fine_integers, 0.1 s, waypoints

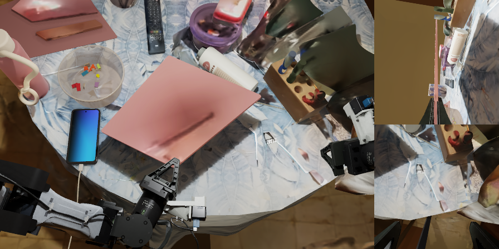R 319 -323 203, 36 22 -91, 51 -86 -1, 91. L 192 23 149, 98 -20 -3, -5 -13 -99, 5. Camera -2 -6 856, 38 4 -92, 28 -96 8
31944,-32300,20270,-28503,-7738,-6211,9087,19177,2313,14870,-12402,13175,-14423,490

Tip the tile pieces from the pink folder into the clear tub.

31971,-32347,20285,-28522,-7914,-6055,9220,15901,-2629,12945,-11781,13694,-13982,0
